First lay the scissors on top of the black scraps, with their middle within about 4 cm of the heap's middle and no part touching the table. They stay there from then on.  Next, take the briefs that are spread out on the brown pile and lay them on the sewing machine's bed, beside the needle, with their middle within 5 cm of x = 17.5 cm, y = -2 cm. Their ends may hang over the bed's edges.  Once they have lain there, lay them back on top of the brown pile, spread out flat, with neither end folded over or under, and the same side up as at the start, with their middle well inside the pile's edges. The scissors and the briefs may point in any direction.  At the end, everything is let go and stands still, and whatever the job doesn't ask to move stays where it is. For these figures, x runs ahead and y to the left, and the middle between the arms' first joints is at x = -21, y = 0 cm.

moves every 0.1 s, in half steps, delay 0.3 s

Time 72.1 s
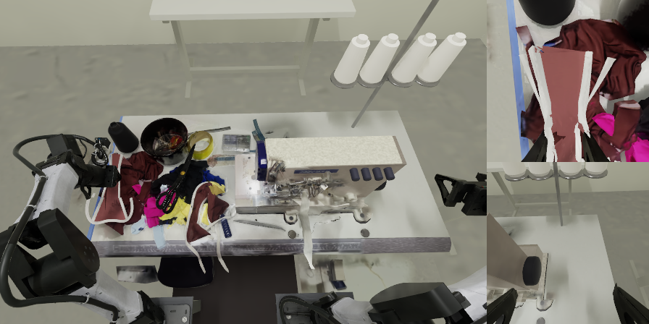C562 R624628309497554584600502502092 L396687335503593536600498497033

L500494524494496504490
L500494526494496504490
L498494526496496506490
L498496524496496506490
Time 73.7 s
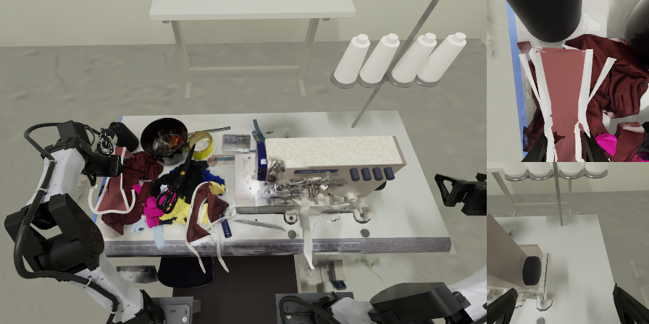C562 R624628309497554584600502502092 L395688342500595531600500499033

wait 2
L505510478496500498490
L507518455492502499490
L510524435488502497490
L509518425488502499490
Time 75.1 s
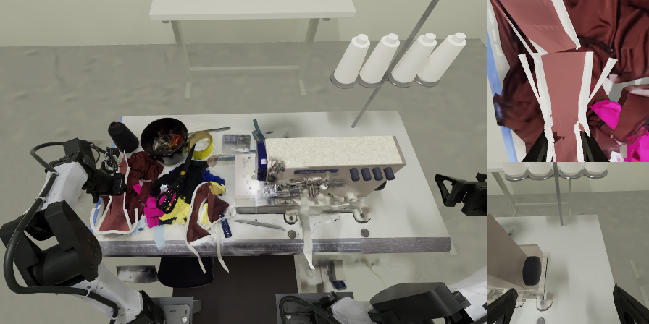C562 R624628309497554584600502502092 L399695326502598518600498500032

L507514491478502503490
L504512502486502505490
L500510504492500505490
L499508508
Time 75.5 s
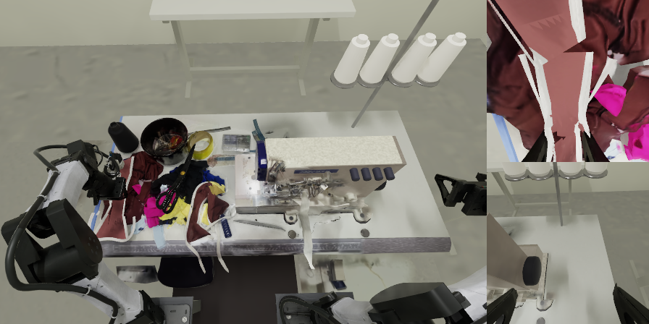C562 R624628309497554584600502502092 L400697322502600506600498499032

L501510510496498502490
L505512510494500500490
L505510508
L502506504
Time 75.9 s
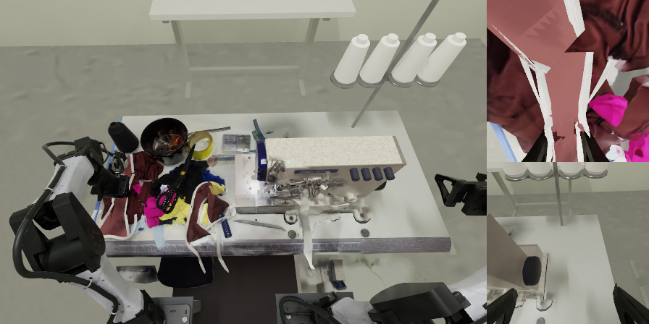C562 R624628309497554584600502502092 L400699324501600503600499498032

hold
hold
hold
hold
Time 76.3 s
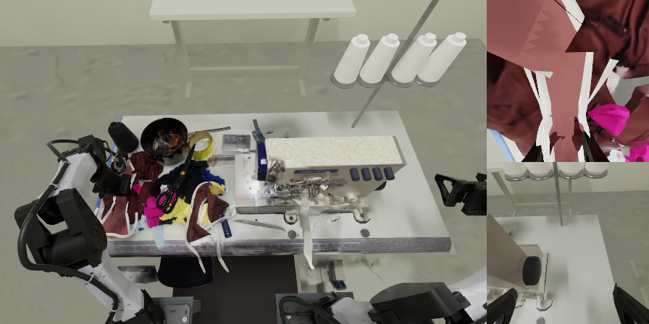C562 R624628309497554584600502502092 L401700324500600501600500498032

hold
L511498509504498500490
L521496517510498499490
L528492522514498499490
L531490520516500499490
L531488516518500497490
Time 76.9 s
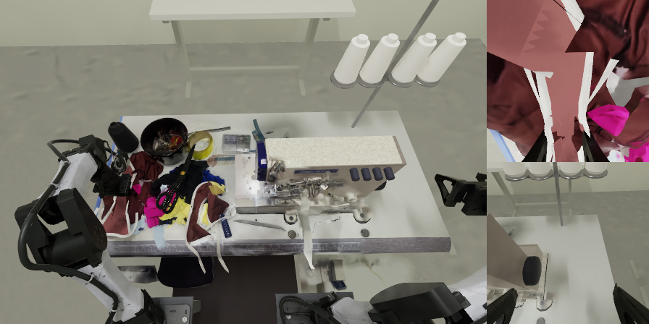C562 R624628309497554584600502502092 L401700325499600501600501499032

L529488508514500495490
L527486508514500493490
L529486508514500493490
L531482512516500493490
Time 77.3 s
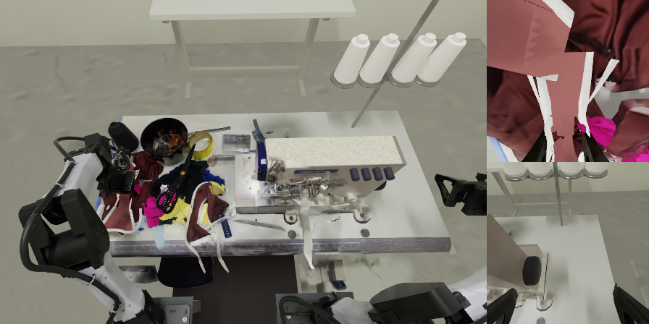C562 R624628309497554584600502502092 L403700328497600506600503499032

L535482514517500491490
L531482510515500491490
L526484504511500491490
L522484501509500491490
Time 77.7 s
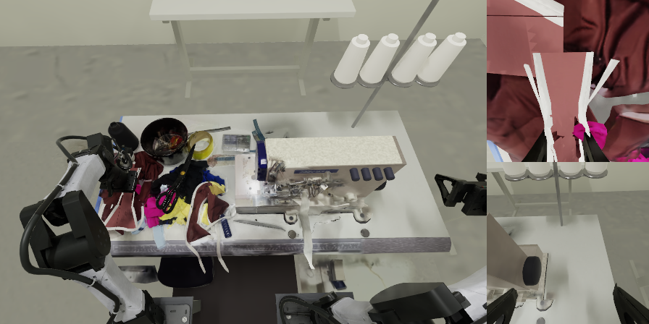C562 R624628309497554584600502502092 L405699330496599511600504499032

L520486499507500491490
L518486499507502491490
L518486499508502493490
L516488499506502494490
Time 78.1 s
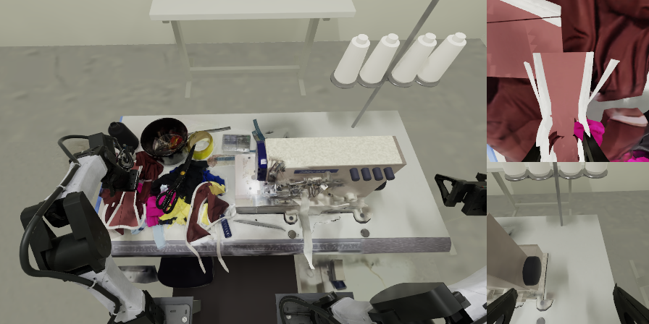C562 R624628309497554584600502502092 L406699331497599513600503500032

L510492499
L504496500
hold
L496498496
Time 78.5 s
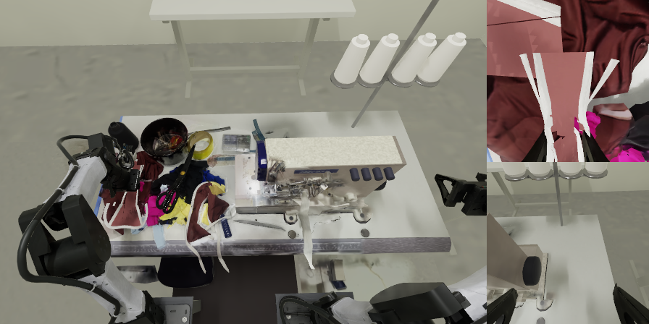C562 R624628309497554584600502502092 L408698331500599516600500499032

L496498496
L496498498
L496498498
L496498498
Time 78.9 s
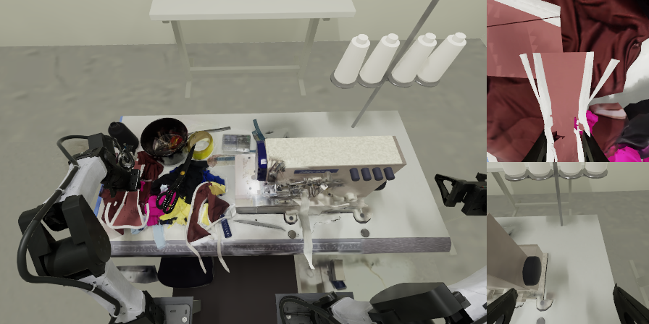C562 R624628309497554584600502502092 L409697331501599516600499499032

L496498498
L496498498
L496500498
L496500498
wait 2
L497488488504500502490
L498476476508498503490
L496468468512500503490
L490466471514500503490
L480480463510500501490
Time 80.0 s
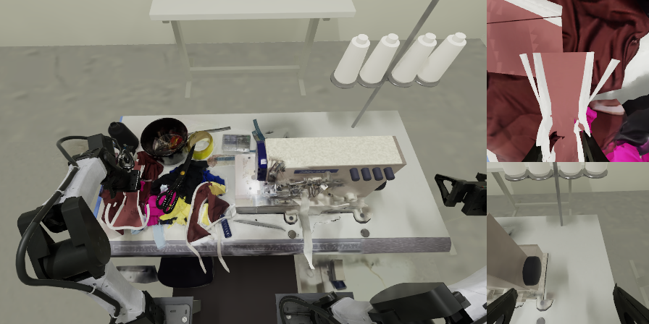C562 R624628309497554584600502502092 L410696328501599517600499499032

L475494460
L469502462
L464502468504504498490
L457500479506506500490
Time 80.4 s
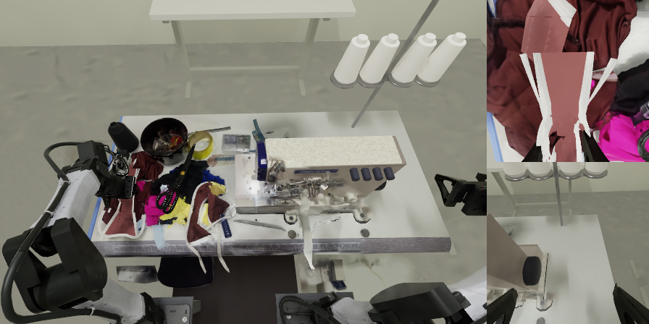C562 R624628309497554584600502502092 L407691322498597522600501501032

L453498485508506499490
L464484500514506499490
L477470514520508497490
L494450528526508498490
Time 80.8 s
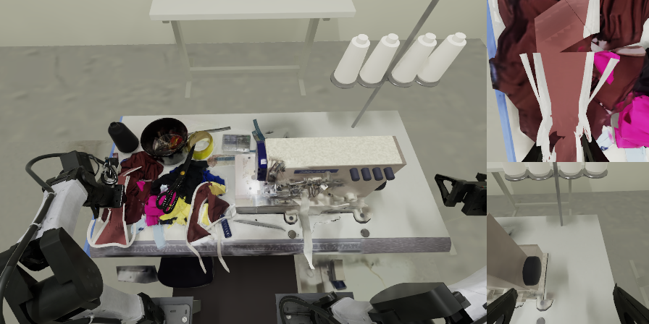C562 R624628309497554584600502502092 L401691316498597523600501502032

L500436536530506498490
L510422537528504498490
L516414537526504498490
L522406537526502498490
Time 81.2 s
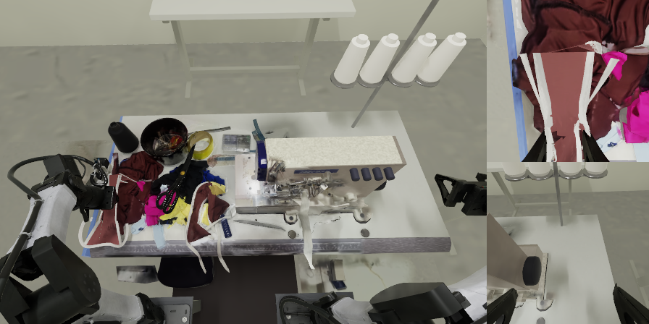C562 R624628309497554584600502502092 L398686316499595530600501501032

L526404534526502496490
L522430531518502495490
L512460525512500495490
L505484520508500495490
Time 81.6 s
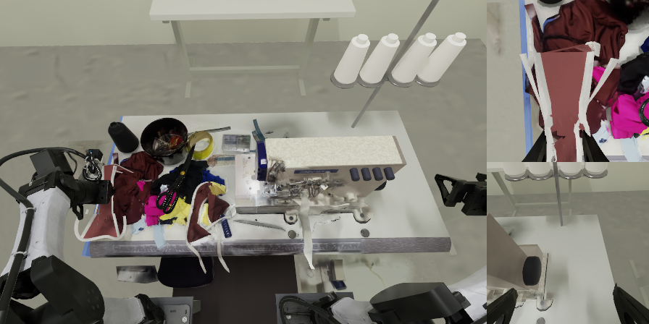C562 R624628309497554584600502502092 L400674319498592540600502500032

L505490516506500496490
L505490516506500496490
L505490516506500498490
L503490516
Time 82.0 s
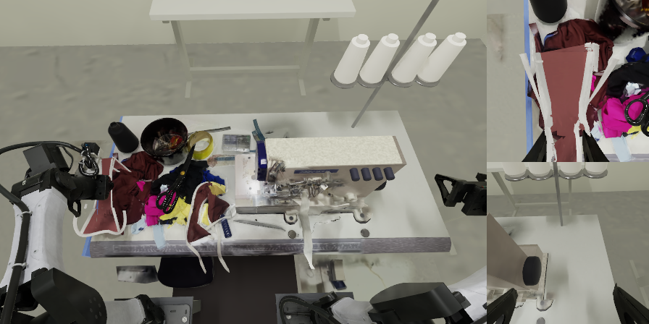C562 R624628309497554584600502502092 L401669320498590544600502500032

L501492512
L497496510
L496500506
L498502504
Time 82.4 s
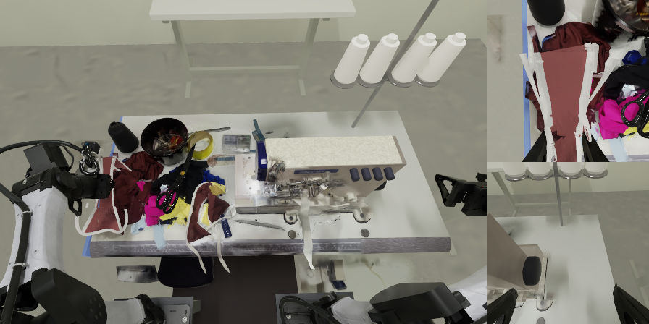C562 R624628309497554584600502502092 L402668321500589546600500500032

hold
L498504500
L498504500
L498504500
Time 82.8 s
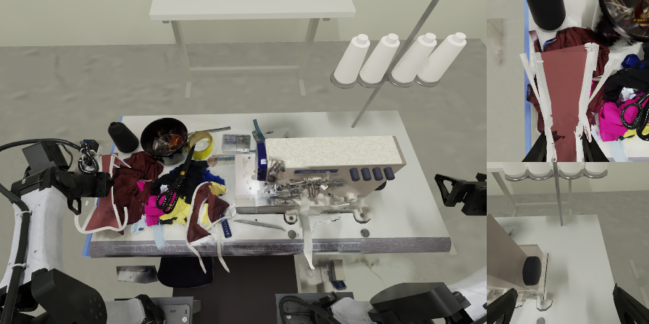C562 R624628309497554584600502502092 L402667322499588547600501500032

L500504500
L500504500
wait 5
L486494525502502500490
L471488552504502500490
L471488554506502498490
L471488554506502498490
L470482560508502497490
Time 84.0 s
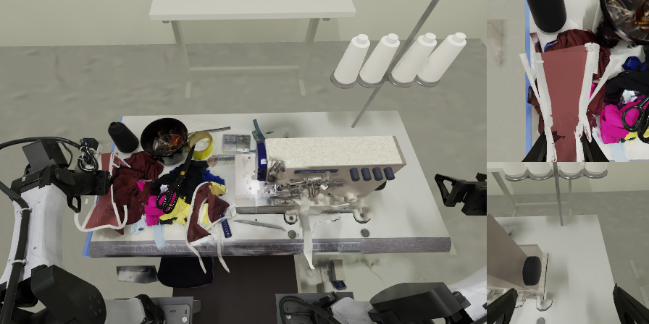C562 R624628309497554584600502502092 L399666327499588548600501500032

L471484554508502497490
L471488554506502496490
L470488558506502496490
L473490552504502496490
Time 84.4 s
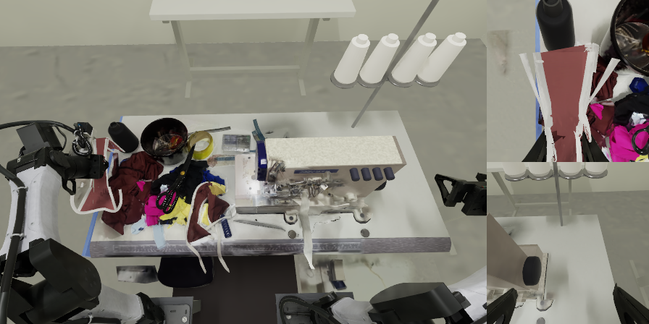C562 R624628309497554584600502502092 L395664336499586551600501499032

L473494552504500496490
L472494558
L475496548
L475502552
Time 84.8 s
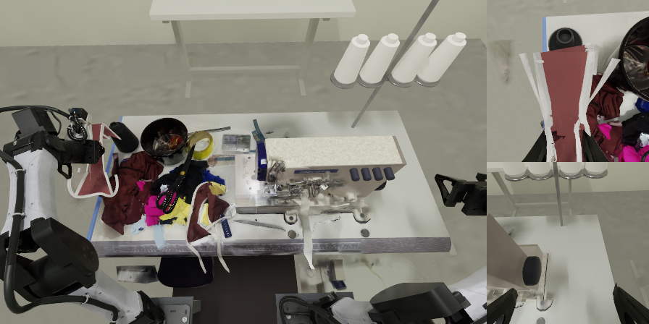C562 R624628309497554584600502502092 L390662347500584555600501498032

L474502558
L477502550
L481508549
L483508549
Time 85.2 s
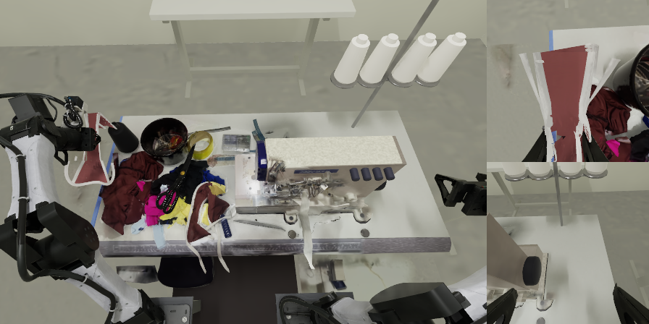C562 R624628309497554584600502502092 L384660359500583556600501498032

L485506547
L492528529
L495536514
L498536504
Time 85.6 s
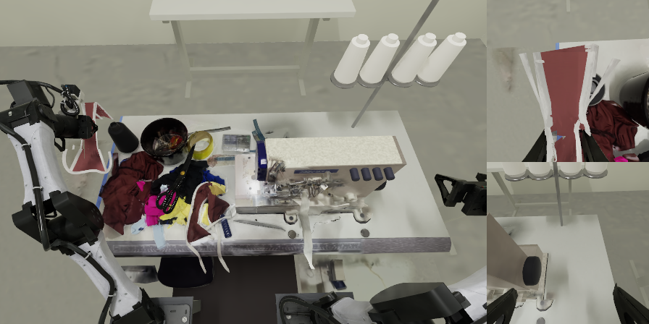C562 R624628309497554584600502502092 L380661367500583555600500499032

L504530494
L505514490
L507498489
L507484489
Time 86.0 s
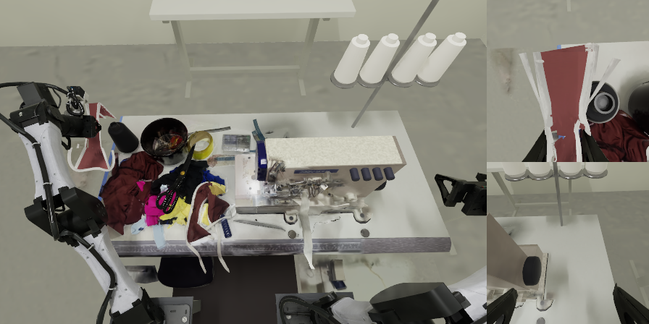C562 R624628309497554584600502502092 L379670371501584555600500499032

L507476489
L505478490
L505480490
L505478490
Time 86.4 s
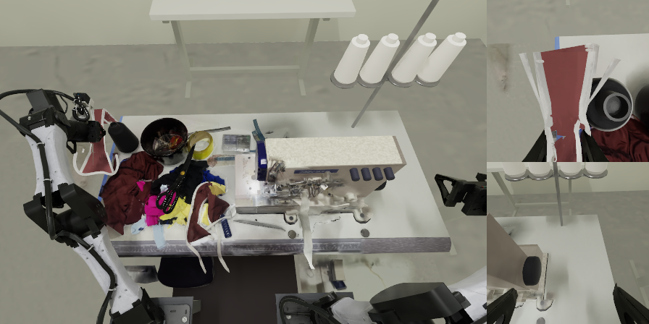C562 R624628309497554584600502502092 L379674371502584553600499499032

L505474490
L505468490
L505466492
L505466492
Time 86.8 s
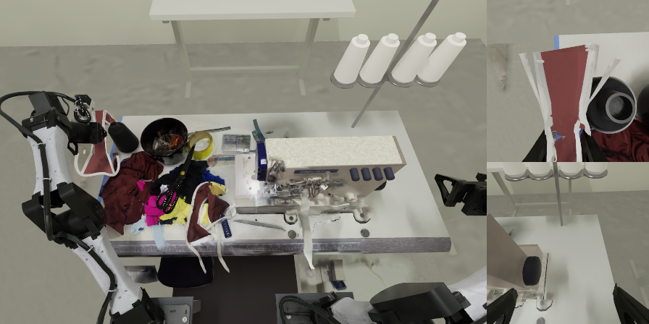C562 R624628309497554584600502502092 L379676370502585553600499499032

L505466492
L504470494
L502482496
L502500496
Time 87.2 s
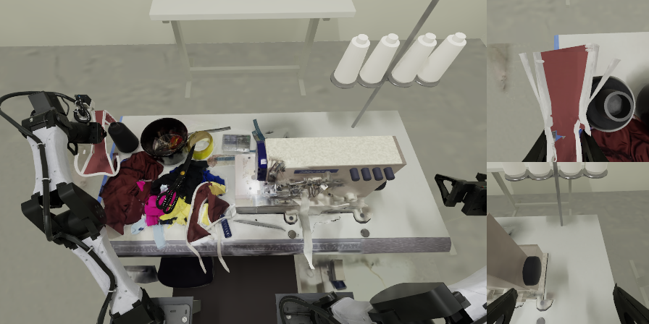C562 R624628309497554584600502502092 L380675370502584554600499499032

L502510496
L502508498
hold
hold
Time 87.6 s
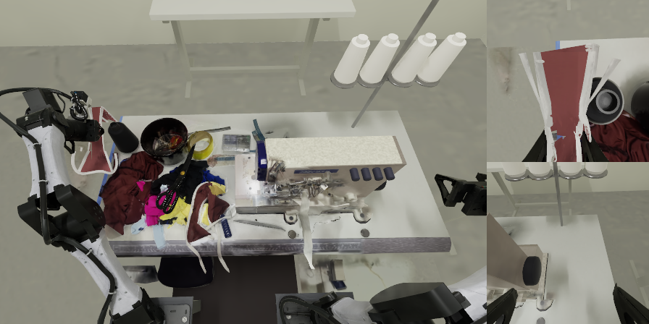C562 R624628309497554584600502502092 L380671370501583555600500499032

hold
L499496490502502500490
L501490480
L502484474
L500476474506502502490
L509480483506502502490
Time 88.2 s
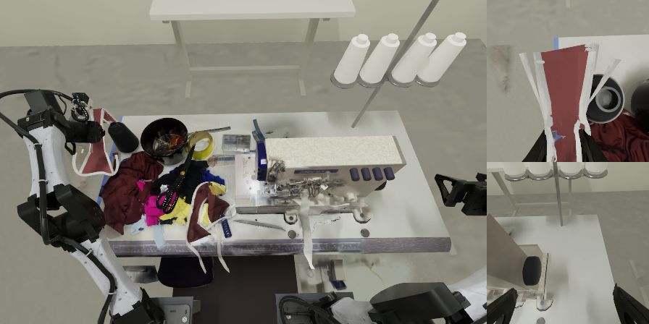C562 R624628309497554584600502502092 L381673368502584554600498499032

L515490489
L518500499
L518504503
L521502511
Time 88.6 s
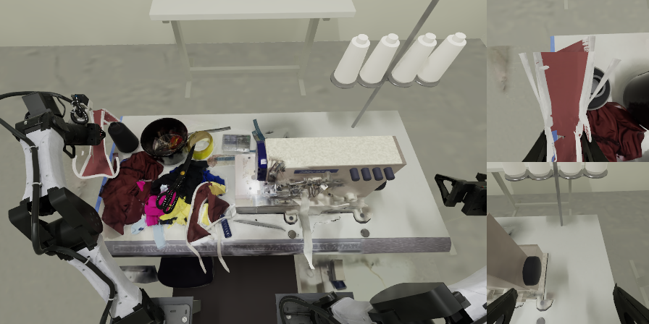C562 R624628309497554584600502502092 L383669365502583556600499498032

L521498517
L519496519
L515496519
L515496519502496504490
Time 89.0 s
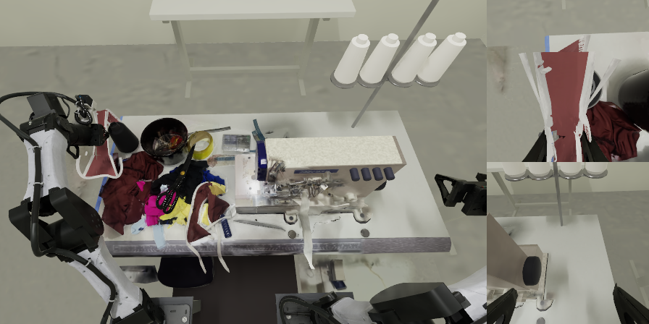C562 R624628309497554584600502502092 L387670366504583556600498497032

L517496519502496506490
L509496513502496506490
L508500503500496504490
L506500498498494504490
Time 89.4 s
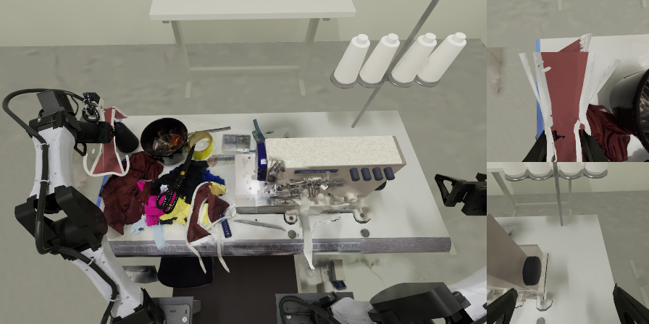C562 R624628309497554584600502502092 L391670368504583556600497497032

L508500495498494504490
L504498498500496504490
L504498498
L504500496500496504490
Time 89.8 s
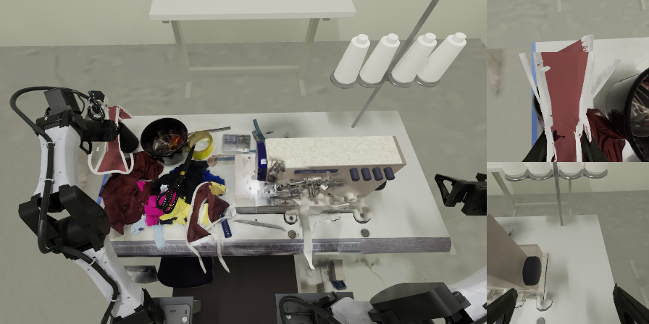C562 R624628309497554584600502502092 L394670369504583556600497497032

L508498493500496506490
L510498495498498506490
L504498496
L496500498
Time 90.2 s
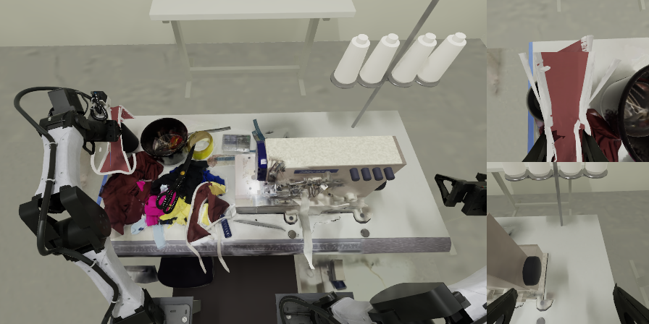C562 R624628309497554584600502502092 L397670369504582557600497497032

L492502497
L492502497
L492502497
L492500497
